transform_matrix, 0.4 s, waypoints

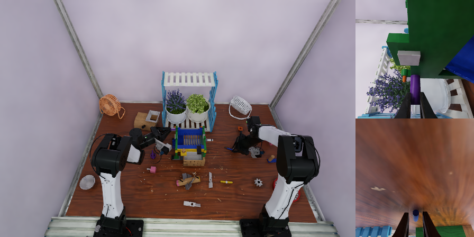R 374 -254 16, 16 36 -92, -93 37 -1, 20. L 429 105 125, 52 -86 -1, -2 0 -100, 13. Camera -115 58 882, 64 0 -77, 0 -100 0
right matrix: -0.332 -0.930 0.155 0.374 -0.858 0.366 0.361 -0.254 -0.392 -0.014 -0.920 0.016; gripper: 0.020
left matrix: -0.857 -0.018 0.516 0.429 -0.516 -0.003 -0.857 0.105 0.017 -1.000 -0.007 0.125; gripper: 0.013

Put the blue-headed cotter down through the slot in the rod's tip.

right gripper: 0.000
left matrix: -0.856 -0.019 0.517 0.429 -0.517 -0.004 -0.856 0.105 0.019 -1.000 -0.007 0.125; gripper: 0.000
